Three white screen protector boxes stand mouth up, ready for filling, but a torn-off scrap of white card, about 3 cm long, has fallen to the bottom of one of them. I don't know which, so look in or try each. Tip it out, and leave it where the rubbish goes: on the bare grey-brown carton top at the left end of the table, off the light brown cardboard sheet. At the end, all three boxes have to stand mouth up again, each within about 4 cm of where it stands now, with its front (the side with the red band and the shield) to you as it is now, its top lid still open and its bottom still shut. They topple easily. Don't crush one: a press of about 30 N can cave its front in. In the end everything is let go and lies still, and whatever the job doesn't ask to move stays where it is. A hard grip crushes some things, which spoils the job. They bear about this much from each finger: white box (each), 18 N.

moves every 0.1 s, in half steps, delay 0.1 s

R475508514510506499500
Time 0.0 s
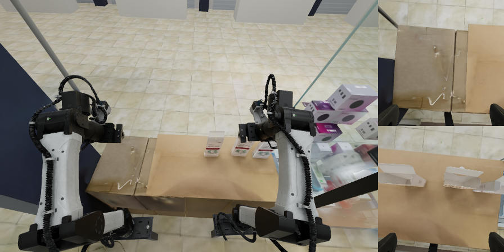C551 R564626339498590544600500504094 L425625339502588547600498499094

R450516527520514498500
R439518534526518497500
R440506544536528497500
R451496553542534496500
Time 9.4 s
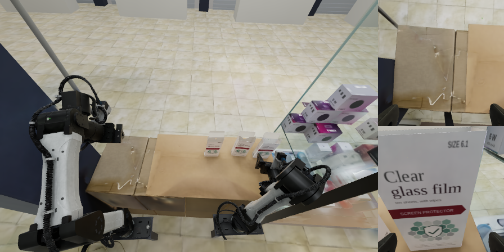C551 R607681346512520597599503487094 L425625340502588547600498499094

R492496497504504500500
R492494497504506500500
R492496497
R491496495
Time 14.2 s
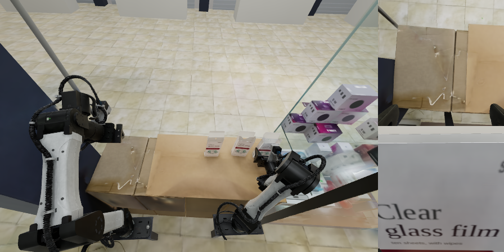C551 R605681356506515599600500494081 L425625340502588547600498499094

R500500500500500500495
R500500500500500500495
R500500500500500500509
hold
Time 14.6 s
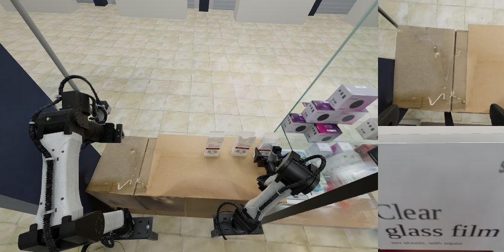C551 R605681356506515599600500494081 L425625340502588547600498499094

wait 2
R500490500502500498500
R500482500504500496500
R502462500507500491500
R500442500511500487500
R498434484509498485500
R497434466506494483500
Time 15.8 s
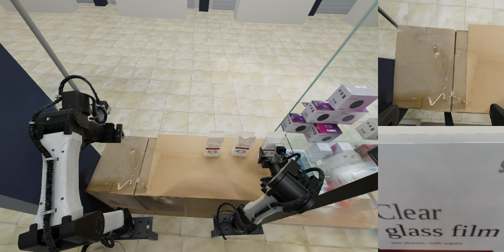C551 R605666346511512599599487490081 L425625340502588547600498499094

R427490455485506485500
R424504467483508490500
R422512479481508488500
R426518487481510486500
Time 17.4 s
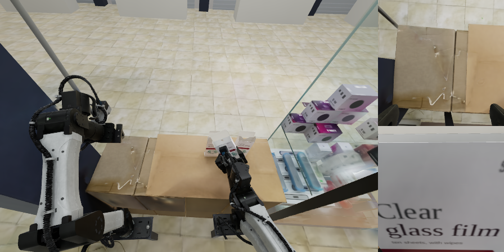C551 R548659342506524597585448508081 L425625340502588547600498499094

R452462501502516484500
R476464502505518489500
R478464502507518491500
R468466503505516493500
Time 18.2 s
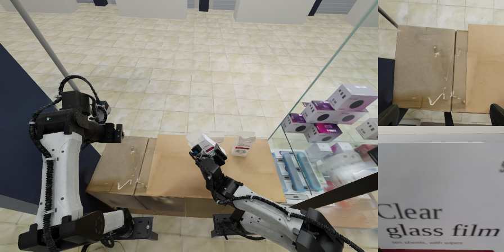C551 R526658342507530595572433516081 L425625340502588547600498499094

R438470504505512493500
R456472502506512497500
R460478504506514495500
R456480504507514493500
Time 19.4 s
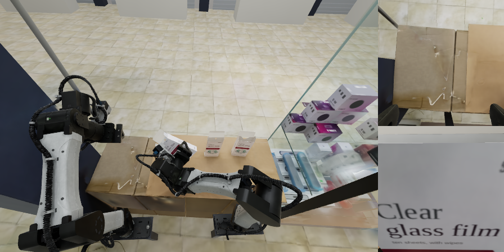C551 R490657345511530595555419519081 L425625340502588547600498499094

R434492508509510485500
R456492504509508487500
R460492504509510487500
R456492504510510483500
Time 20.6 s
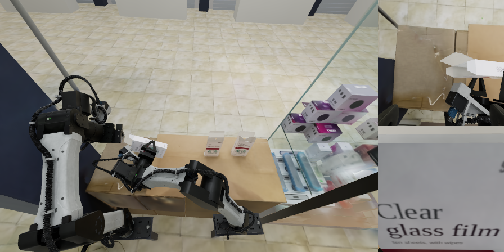C551 R454661347515524596536408517081 L425625340502588547600498499094

R436488504511504471500
R458492500509504473500
R460494498509504471500
R458490500509504471500
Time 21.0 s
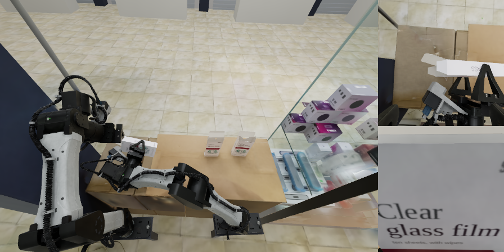C551 R442661348515521597528405516081 L425625340502588547600498499094

R450486501511504473500
R462490498509504473500
R474492497510504477500
R482492498510504481500
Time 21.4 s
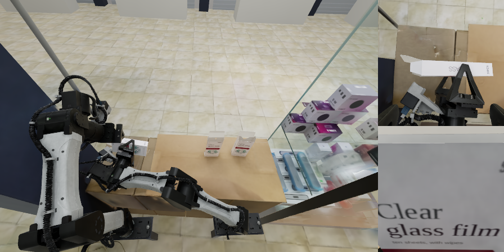C551 R431660348515518597523404514081 L425625340502588547600498499094

R490492499511504485500
R490490499509504489500
R490488499509506493500
R490488499510506497500
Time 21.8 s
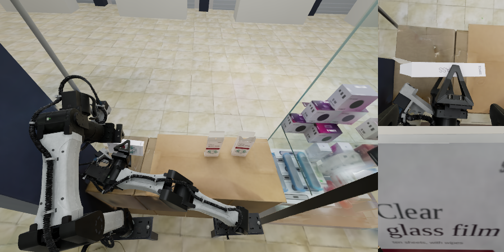C551 R427660348514516598520403514081 L425625340502588547600498499094

R496492498509506493500
R500498498509506489500
R500498498509506491500
R504498498501500448500
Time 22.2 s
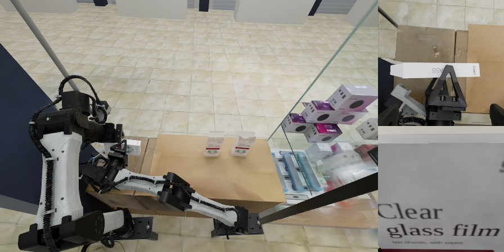C551 R425659348513515598520403512081 L425625340502588547600498499094

R508496499495494406500
R510496499489490370500
R512498499488488352500
R512498499487486343500
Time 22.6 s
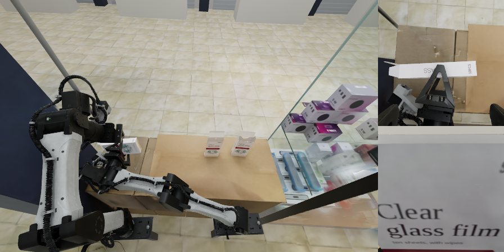C551 R424659348513515598482403517081 L425625340502588547600498499094

R514500499486486337500
R514500499486486335500
R514500499486486335500
R514500499490492378500
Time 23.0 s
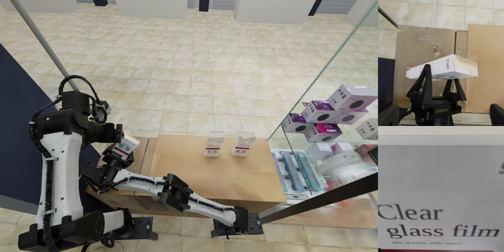C551 R424659348513514598420443519081 L425625340502588547600498499094

R514502499496498422500
R512500499502502458500
R512500499504504476500
R512500499504504483500
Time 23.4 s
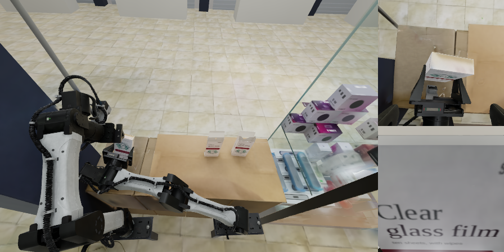C551 R424660348512514598404477515081 L425625340502588547600498499094

R512500499507506487500
R512500499505506489500
R510504499503504494500
R506504499
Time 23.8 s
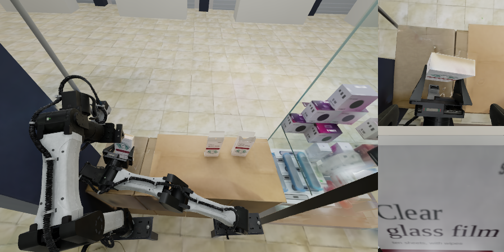C551 R425659348515512598403481517081 L425625340502588547600498499094

hold
hold
hold
hold
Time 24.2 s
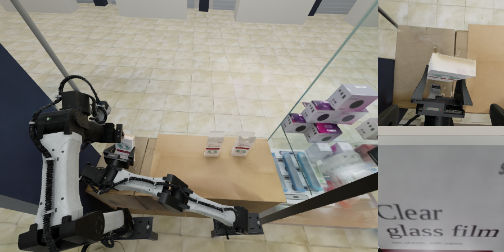C551 R426660348516511598403483517081 L425625340502588547600498499094

R500500500506504546500
R500500500515510589500
R498496500520514627500
R496478500525516652500
R494474501526518666500
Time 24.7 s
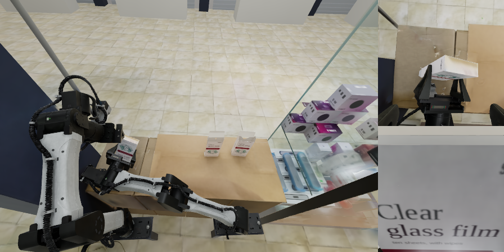C551 R426663348516511598419445520081 L425625340502588547600498499094

R494474501527518670500
R496472500527518672500
R496472502529518674500
R520474504520516647500
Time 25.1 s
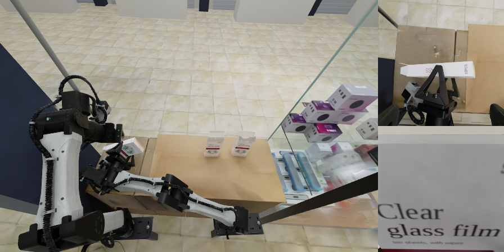C551 R426663348517512598479404515081 L425625340502588547600498499094

R547472508514514619500
R571450507507510596500
R576424513504506588500
R564420516502504580500
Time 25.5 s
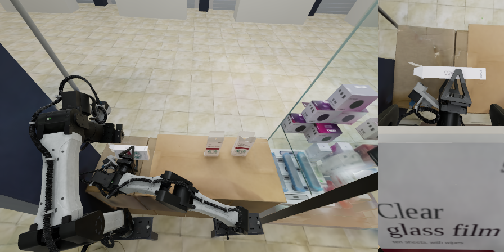C551 R437668345518514597510401512081 L425625340502588547600498499094

R562432520499504570500
R566450520498502560500
R576466515495500549500
R552466513496498543500
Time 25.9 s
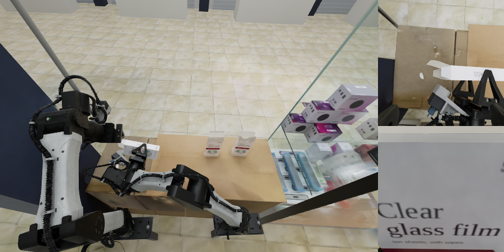C551 R451665345518518597526404513081 L425625340502588547600498499094

R548456513496498547500
R553454511496498547500
R573456509496498545500
R553454513498500542500
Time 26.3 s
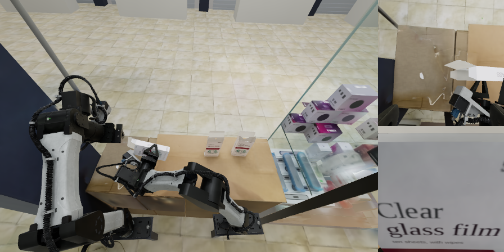C551 R461664345517521596532407515081 L425625340502588547600498499094

R551454511498500542500
R555460509498498542500
R575466503496496541500
R553464507498498538500
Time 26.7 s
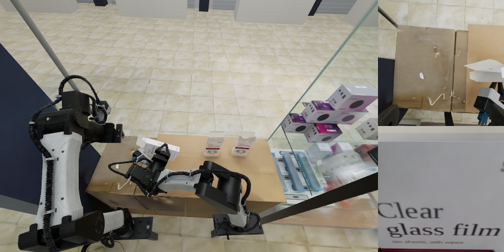C551 R475662344516525595540410517081 L425625340502588547600498499094

R547460510498496540500
R551464507498494540500
R573470503498494538500
R549466507499494534500
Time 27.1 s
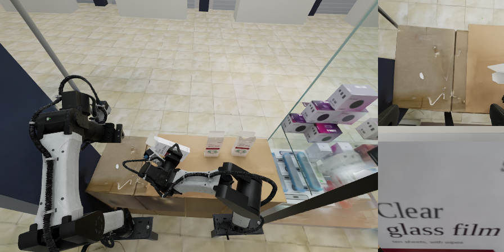C551 R487661343515528595547414519081 L425625340502588547600498499094

R543462508501494536500
R547468506499492536500
R568472501499490534500
R545468506501492532500
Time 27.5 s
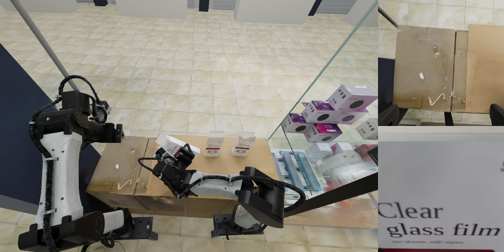C551 R499659342513531594554418520081 L425625340502588547600498499094

R541468506503488534500
R543474504503486534500
R564480502503486534500
R564472502506484540500
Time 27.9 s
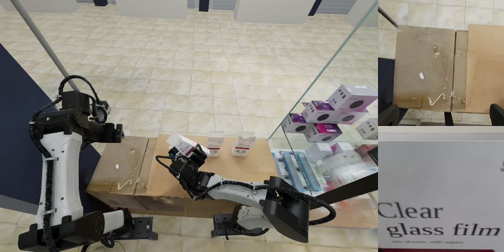C551 R511659341510533594559422521081 L425625340502588547600498499094

R559474504508482541500
R549478503508478539500
R547480506510476539500
R545480506514474543500
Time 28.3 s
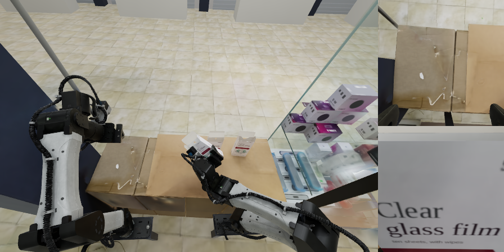C551 R526660341506535594569431521081 L425625340502588547600498499094

R539478506516474541500
R535470507520476540500
R533460511526476538500
R533456511530478535500
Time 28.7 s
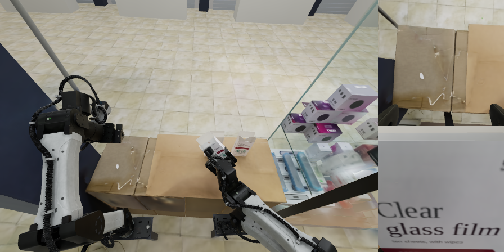C551 R539663341503534594578440520081 L425625340502588547600498499094

R535446511535478533500
R531436511539476530500
R523426512543474524500
R523418510546474518500
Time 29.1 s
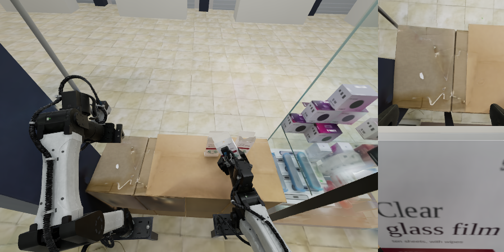C551 R554664342505531595586451512081 L425625340502588547600498499094

R525412508548472513500
R531410507549476509500
R533414505547476506500
R532426503541478504500
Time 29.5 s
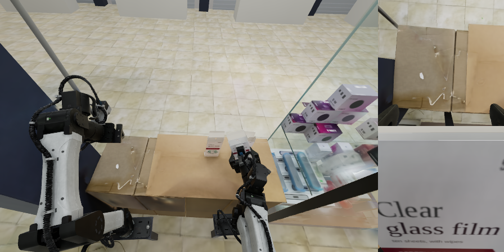C551 R568660342506520598591459503081 L425625340502588547600498499094

R542428500540480502500
R520426500538478496500
R522428500536480495500
R530430497536482495500
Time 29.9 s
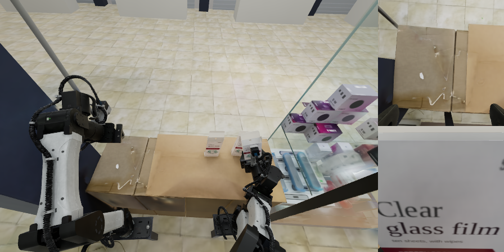C551 R579661342506518598594467500081 L425625340502588547600498499094

R552430495534488495500
R538432498531488493500
R537424506533488489500
R547412511537488486500
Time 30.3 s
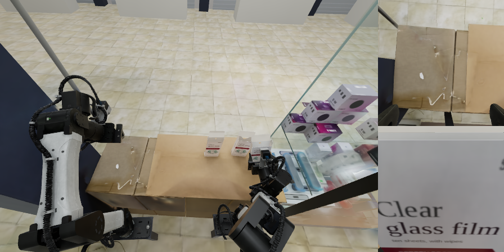C551 R589664341510516598597476495081 L425625340502588547600498499094

R569420511533494489500
R551422509531492487500
R542428520531492485500
R543442530529494489500
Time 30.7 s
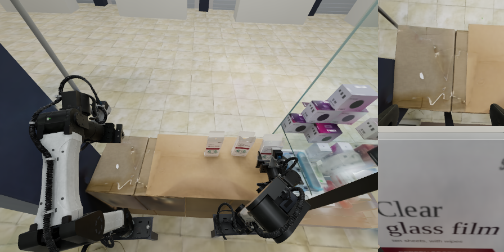C551 R601663342514512598598483488081 L425625340502588547600498499094

R558458539525498494500
R547450528525498490500
R520458536523494488500
R498472544519488490500
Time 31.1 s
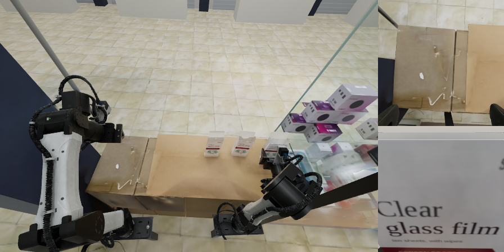C551 R608667347515511598599491486081 L425625340502588547600498499094

R489490553514486495500
R486482546513486493500
R491478531513490491500
R494478521513492489500
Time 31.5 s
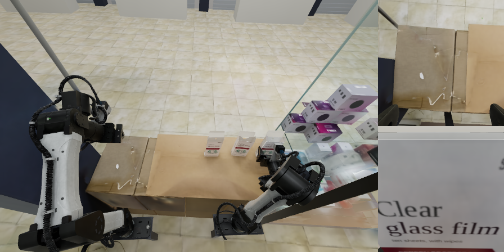C551 R606674354510514598599497490081 L425625340502588547600498499094

R494482517511490491500
R493476515513490489500
R497470512515490489500
R497468512515492489500
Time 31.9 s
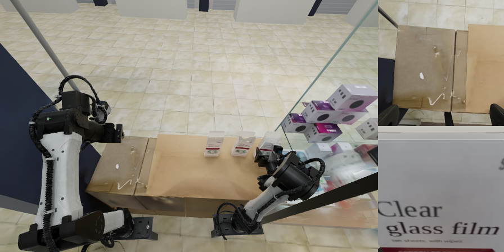C551 R606678354509517598600500490081 L425625340502588547600498499094

R497468512515492489500
R497466512515490487500
R497466512515492487500
R497470510513492489500
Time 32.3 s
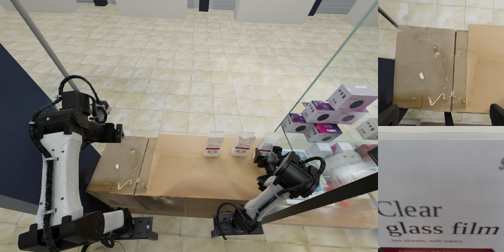C551 R606680354509519598600502490081 L425625340502588547600498499094

R495472509513492489500
R497472508511492491500
R497472508511492491500
R495472509511492491500
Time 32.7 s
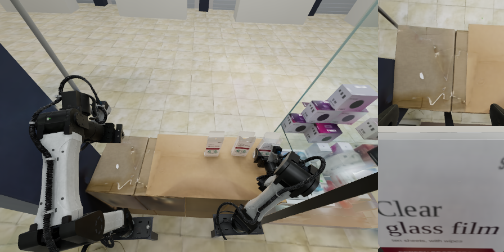C551 R606681355509518598600501491081 L425625340502588547600498499094

R495472509511492491500
R495472509511492491500
R497472508511492491500
R497472506509492491500
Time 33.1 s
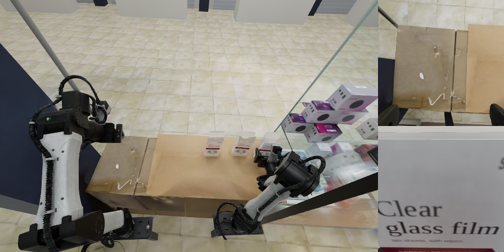C551 R606680355509517598600501491081 L425625340502588547600498499094

R494476505509492493500
R494482503506494495500
R496488500504496496500
R498494500
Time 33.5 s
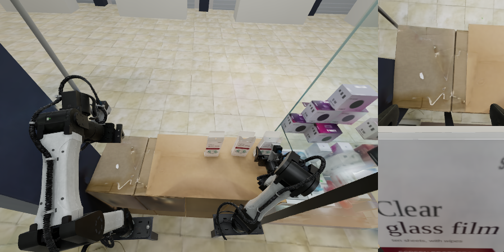C551 R605678356507514599600498493081 L425625340502588547600498499094

R500494500
R502496498
R502496500
R502496500
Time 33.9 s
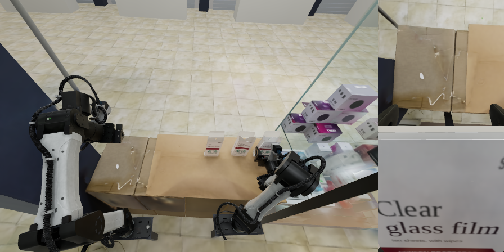C551 R605677356506513599600498494081 L425625340502588547600498499094

R502496500
R502496500
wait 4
R502504498
R502504498
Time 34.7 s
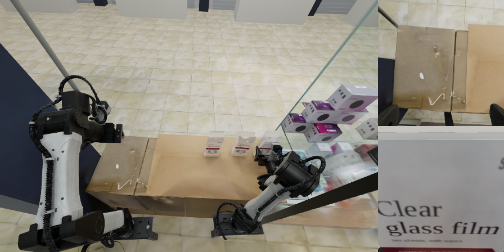C551 R605677356506513599600497494081 L425625340502588547600498499094

R502504498
R500512500498500502500
R500520500496500504500
R500524500495500507500
R500530500495500509500
R500532498493500509500
R500534498493502509500
R500530498495500509514
R500530498495500507513
R500528498495502507508
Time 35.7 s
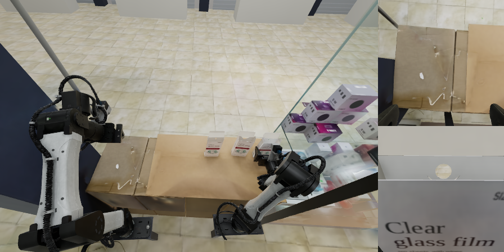C551 R605678356506513599600498494090 L425625340502588547600498499094

R500524500495500507500
R500522500495500507500
R502518498496502504500
R497514494
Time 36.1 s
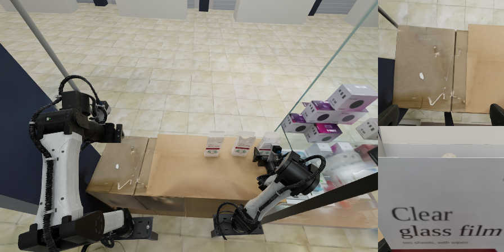C551 R605679356506515599600499494094 L425625340502588547600498499094

R497508490
R496500482498504502500
R496498476498506502500
R495496466498508504500
